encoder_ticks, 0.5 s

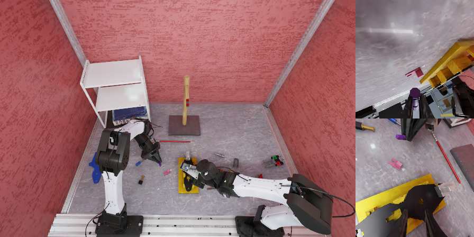R joints 58 81 34 3 9 -18, 218 -11 84, 51 52 -68, 85 -41 33, 25. L joints -11 119 82 -73 36 -17, 283 151 58, -39 -52 -76, 32 -85 41, 9. Camera -116 57 901, 63 0 -77, 1 -100 1
2704,2971,2440,2084,2146,1838,25,1924,3404,2980,1215,2453,1852,9

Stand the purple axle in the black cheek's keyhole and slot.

2831,3164,2555,2239,2396,1951,25,1950,3476,3046,1160,2587,1792,0
